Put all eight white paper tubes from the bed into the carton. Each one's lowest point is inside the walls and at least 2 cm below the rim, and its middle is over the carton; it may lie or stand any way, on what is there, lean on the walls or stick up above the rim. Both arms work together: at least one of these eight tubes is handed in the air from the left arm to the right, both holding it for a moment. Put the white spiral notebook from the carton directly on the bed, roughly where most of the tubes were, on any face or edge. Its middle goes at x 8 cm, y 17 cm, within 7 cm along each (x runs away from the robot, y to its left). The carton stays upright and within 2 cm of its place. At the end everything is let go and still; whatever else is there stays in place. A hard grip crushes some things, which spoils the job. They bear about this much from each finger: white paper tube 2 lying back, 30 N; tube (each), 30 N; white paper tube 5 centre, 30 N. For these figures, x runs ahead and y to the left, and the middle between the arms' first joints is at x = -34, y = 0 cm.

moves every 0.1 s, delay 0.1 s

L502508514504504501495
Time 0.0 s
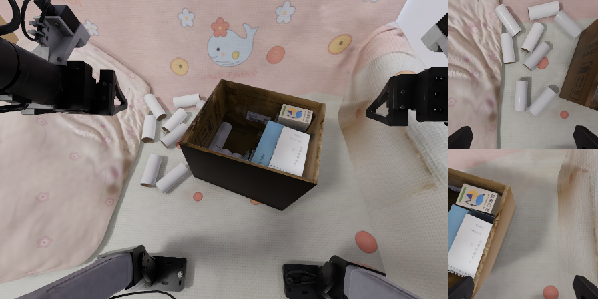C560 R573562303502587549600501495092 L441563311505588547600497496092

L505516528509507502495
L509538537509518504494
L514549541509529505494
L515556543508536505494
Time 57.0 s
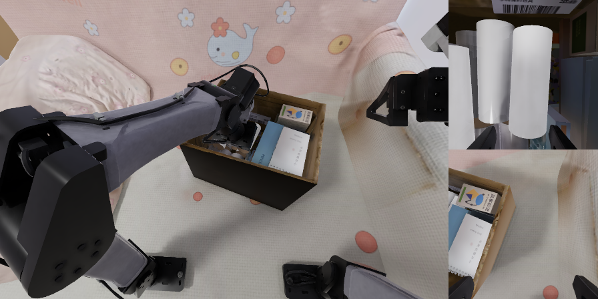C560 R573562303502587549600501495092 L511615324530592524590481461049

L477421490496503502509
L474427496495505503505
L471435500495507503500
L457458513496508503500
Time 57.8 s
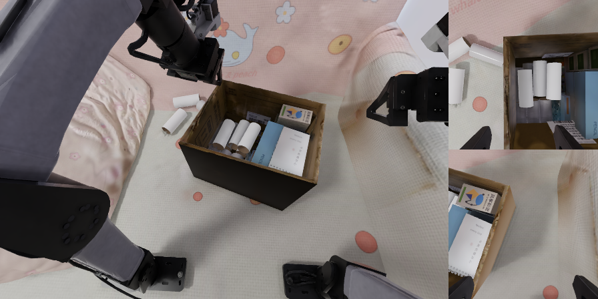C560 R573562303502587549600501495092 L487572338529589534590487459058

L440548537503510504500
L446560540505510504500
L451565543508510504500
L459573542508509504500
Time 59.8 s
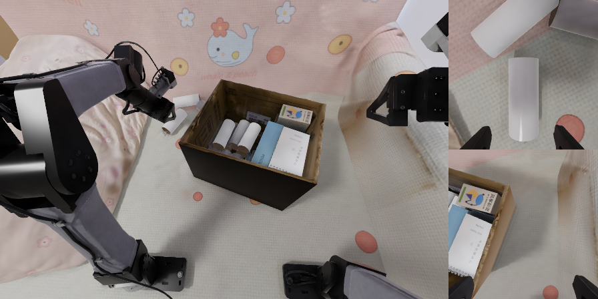C560 R573562303502587549600501495092 L449622355522591535587498450058

hold
hold
L499512505503500500500
L499525510505500500500
L500537506503500500500
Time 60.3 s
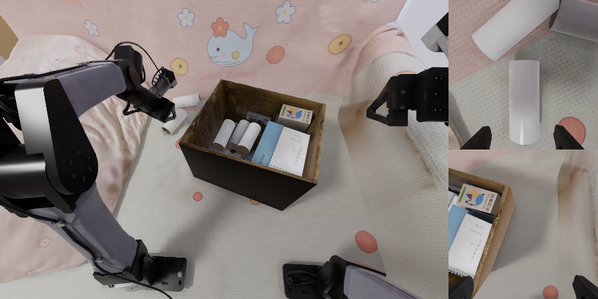C560 R573562303502587549600501495092 L450623356522591536587499450058

L500542503
L500532501501500500500
L500522501501500500500
L500508504502500500495
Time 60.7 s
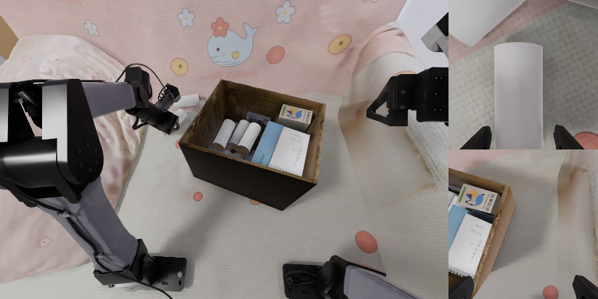C560 R573562303502587549600501495092 L450636354522591534586498450058

L500502504502500500495
L500501502501499500494
L500502501500499500494
L500502500499499500494
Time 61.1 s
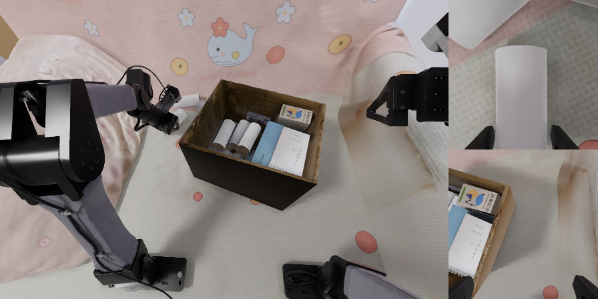C560 R573562303502587549600501495092 L450637355522591536586499450050

L500502499499500500494
L500502499499500500494
L500501499499500500494
L500501500500499500494
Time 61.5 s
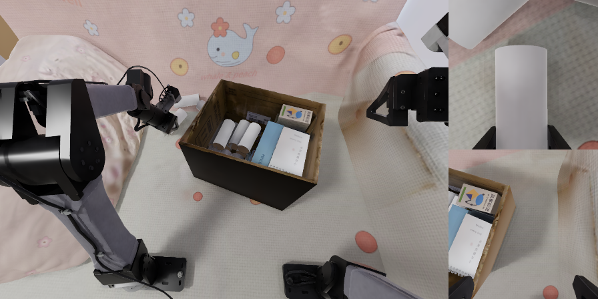C560 R573562303502587549600501495092 L450637355522591536586499450041

L500500500500500500494
L500500500500500500494
L500500500500500500495
L500500500500500500507
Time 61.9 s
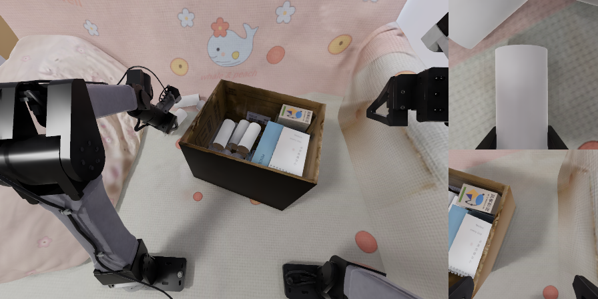C560 R573562303502587549600501495092 L450638355522591536586499450038

L501488492496499499500
L503476484492499499500
L507449481492498499500
L511423482495497499500
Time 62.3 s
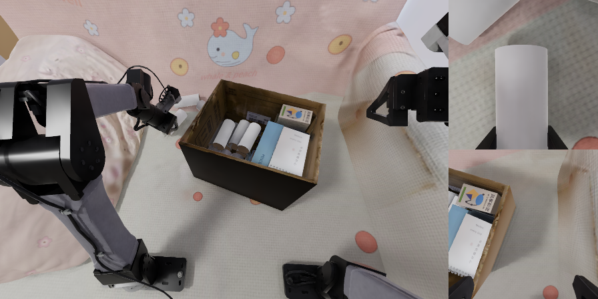C560 R573562303502587549600501495092 L450637353523592532586496450038

L519401484500497500500
L525389486504497501500
L534393480505496502500
L538404473503495503500
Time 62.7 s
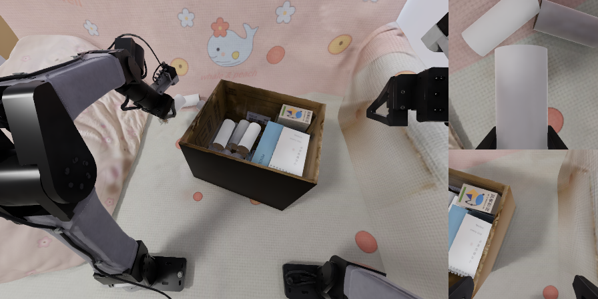C560 R573562303502587549600501495092 L455612352524591533587495451038

L542417466502492503500
L545422465503491504500
L552432462504489503500
L556438462506488503500
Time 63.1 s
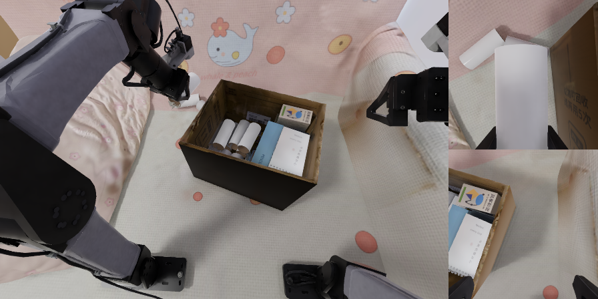C560 R573562303502587549600501495092 L472590346522591536588497452038

L562455462507488503500
L565469464508488502500
L557492473508489502500
L548508484509489501500
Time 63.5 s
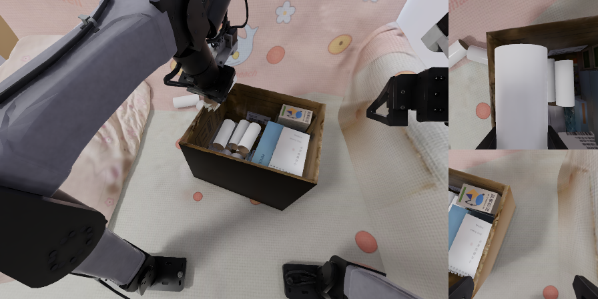C560 R573562303502587549600501495092 L498582334520590538588500453038

L526534498508490502500
L511551510508491502500
L500553516508493502500
L499547519509495500500
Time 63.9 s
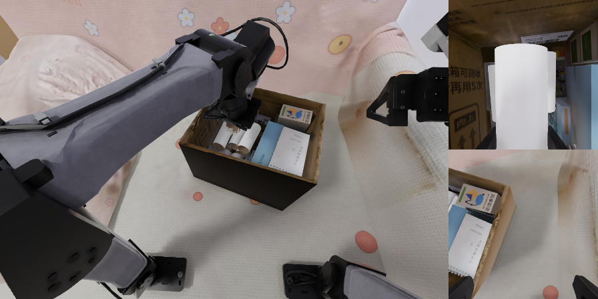C560 R573562303502587549600501495092 L507599328514592536590503456038

L500537520509496499500
L499535518508496500500
L496525515506496501500
L494517512505496502500
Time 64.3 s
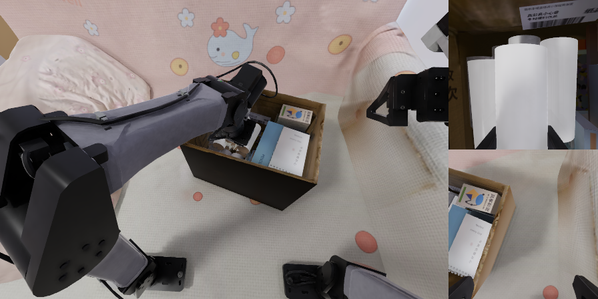C560 R573562303502587549600501495092 L507617328513593535590504457038

L494504512506496501500
L494498510506497501500
L494497508505497502500
L494496507504497502500
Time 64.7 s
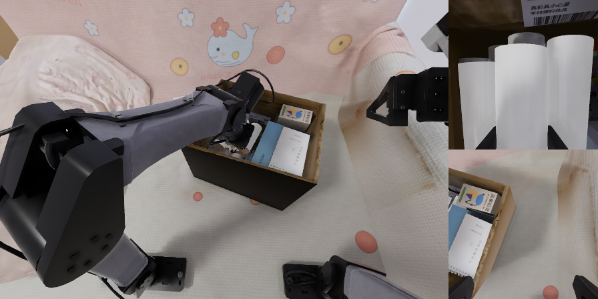C560 R573562303502587549600501495092 L507620329514592536590503458038

L494496507504497502500
L494496507504497502500
L494496506504497502500
L495497504503498502500
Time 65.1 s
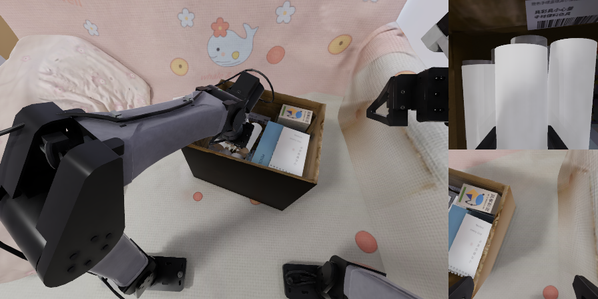C560 R573562303502587549600501495092 L506620330512592538591505458038

L497498502
L499497501
L500497501
L501498500
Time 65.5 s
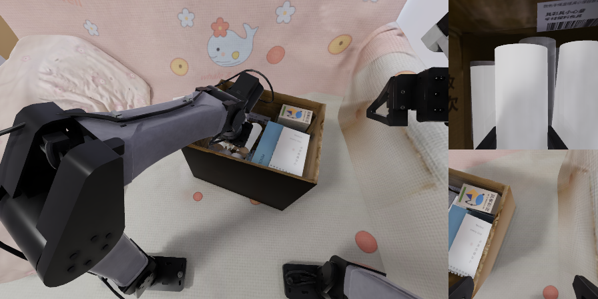C560 R573562303502587549600501495092 L505620331510591540591507460038

L501498500
L501498500
L501498500
L501498500
L501498500
L501498500
L501498500
L501498500
hold
hold
L501498500
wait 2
L501498500500500499514
L500498500500500499511
L501498500500500499505
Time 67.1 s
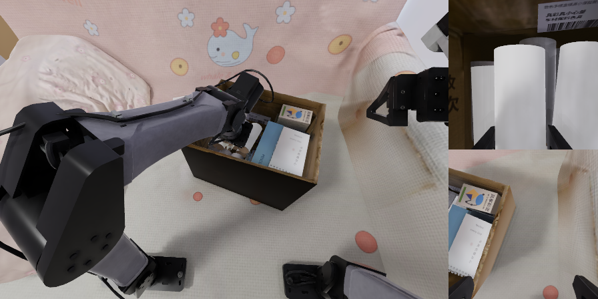C560 R573562303502587549600501495092 L505620331510591540591507460047

hold
hold
hold
L496490492497500502500
L492482484494499504500
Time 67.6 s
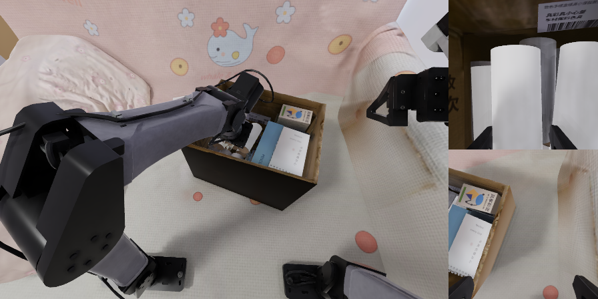C560 R573562303502587549600501495092 L505620331510591540591507460049

L491459479493500505500
L493439478494500504500
L495422480495502503509
L494417480495503503509
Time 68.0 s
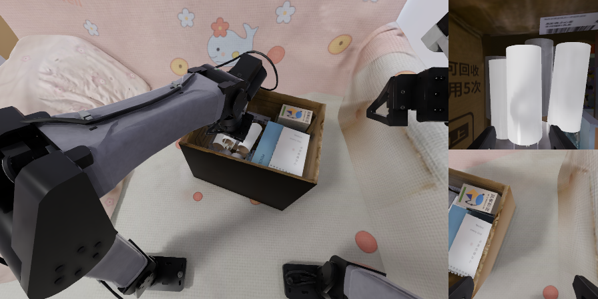C560 R573562303502587549600501495092 L504606330509592538592507461051

L489424488496506503505
L484434496497509503500
L471459516498514504500
L460481536499517506500
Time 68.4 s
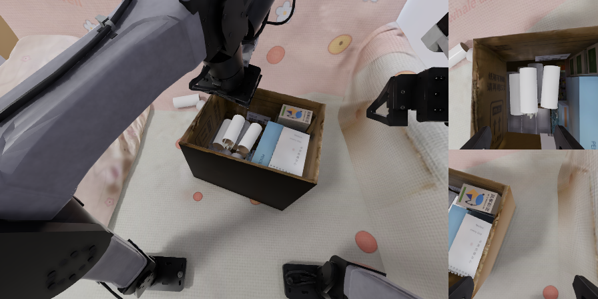C560 R573562303502587549600501495092 L503573332516587546591506459058

L453514550500523509500
L454531557501530510500
L459544556504538511500
L464551559507543510500
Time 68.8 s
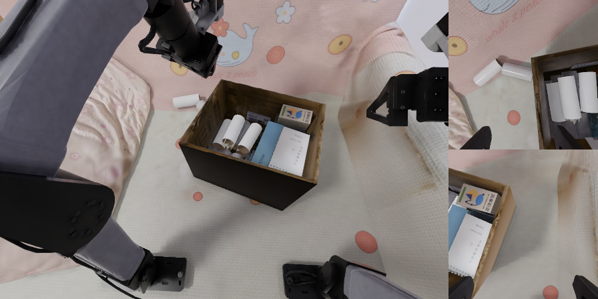C560 R573562303502587549600501495092 L483570347517586548585512448058

L469564554508548510500
L473572552508552510500
L476580547508552509500
L479584544508551507500
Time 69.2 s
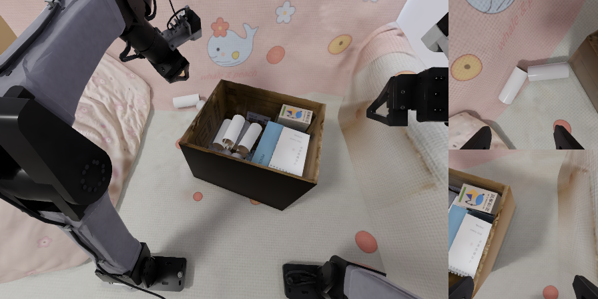C560 R573562303502587549600501495092 L466586363525585545559523423058

L484584537506544505500
L488581532504537503500
L497561523503526500500
L503542517503517498500
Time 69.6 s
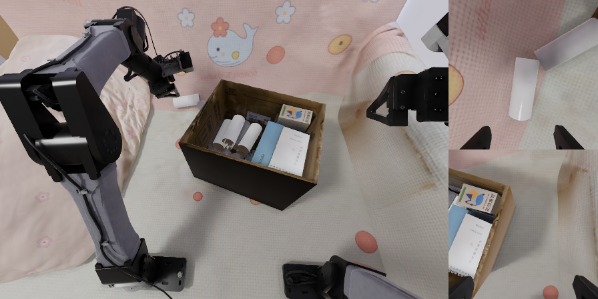C560 R573562303502587549600501495092 L457611373534587536527527408058

L507523509502511497500
L508514506501508497500
L507514503499506497500
L507517502498505497500
